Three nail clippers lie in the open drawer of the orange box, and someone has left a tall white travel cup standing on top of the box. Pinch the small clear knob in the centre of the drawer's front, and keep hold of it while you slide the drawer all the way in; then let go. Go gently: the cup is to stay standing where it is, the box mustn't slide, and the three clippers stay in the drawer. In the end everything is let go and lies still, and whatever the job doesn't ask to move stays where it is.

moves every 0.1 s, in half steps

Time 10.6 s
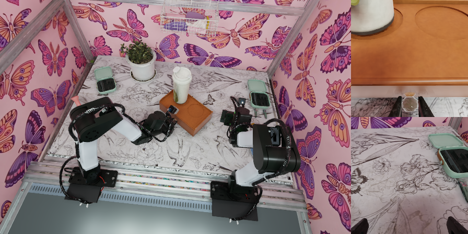C557 R586695386519544588598497481091 L508706377559552562573500431018

L498504500500500502528
L500502498500500500517
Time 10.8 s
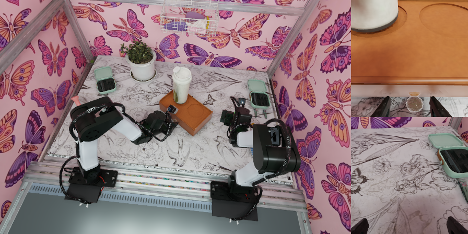C557 R586695386519544588598497481091 L507707377557553562574500432045

L503498494
L505496493
L504496496
L490484481
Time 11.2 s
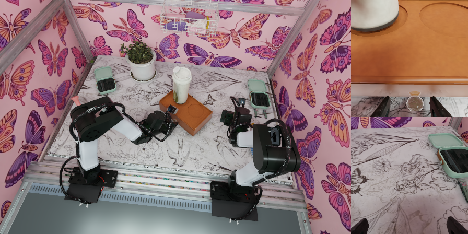C557 R586695386519544588598497481091 L507707377557554562574500432046

L474472469
L458442452502502498510
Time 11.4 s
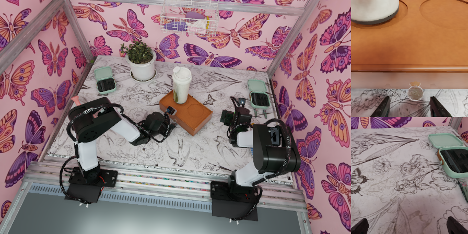C557 R586695386519544588598497481091 L504707375557554562574501432048

L456410447502502496510
L463406456502500496509
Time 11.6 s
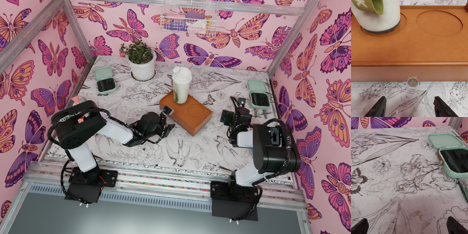C557 R586695386519544588598497481091 L501698371559551563573500432056

L466424464
L473476473495498507500
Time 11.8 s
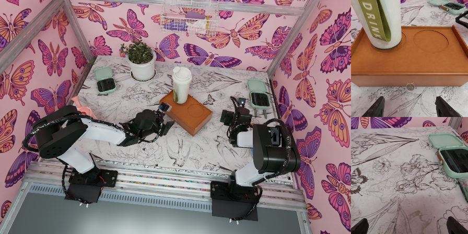C557 R586695386519544588598497481091 L500689370560548564573499432059

L477510478491500511500
L484524484491500511500
